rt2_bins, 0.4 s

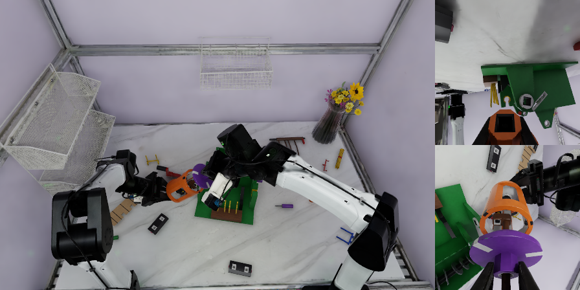R 296 75 249, 31 61 -73, 17 72 68, 24. L 311 207 101, 9 -76 -65, 99 2 12, 26. Camera -116 60 878, 64 -2 -77, -2 -100 0

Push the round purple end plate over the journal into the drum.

0 128 134 120 129 124 125 255 128 128 128 128 128 128 255
